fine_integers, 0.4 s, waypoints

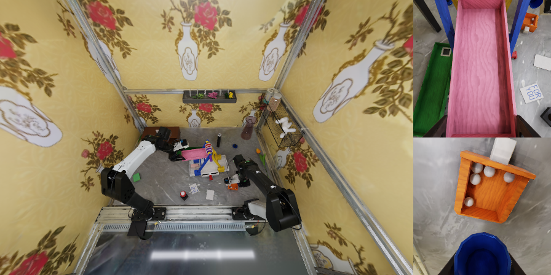R 170 -285 68, 2 -14 -99, 99 10 1, 45. L 304 104 211, 10 -65 -75, -99 -15 0, 69. Camera -134 -53 893, 65 0 -76, 0 -100 -1
17001,-28545,6767,20307,22433,-1357,4541,30391,10392,21145,19464,-16808,7344,6944

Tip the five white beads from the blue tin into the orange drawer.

16557,-27874,6958,23768,22398,3109,0,30457,10397,21099,19440,-16753,7392,2852
